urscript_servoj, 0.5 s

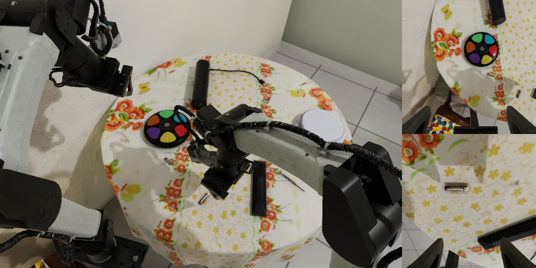R joints 53 109 86 -67 -1 -15, 212 15 90, -1 1 -100, 93 -38 -2, 68. L joints 12 77 97 -84 5 10, 273 311 304, 45 0 -89, 0 -100 0, 94. Camera -113 -15 712, 60 17 -78, 27 -96 0
servoj([0.9234, 1.8985, 1.5032, -1.1717, -0.0166, -0.2593]) # right
rq_move(70) # right
servoj([0.2042, 1.3433, 1.6978, -1.4692, 0.0937, 0.1833]) # left
rq_move(0) # left

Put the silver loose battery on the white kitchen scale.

servoj([1.0220, 2.0588, 1.6119, -1.1110, -0.0020, -0.1540]) # right
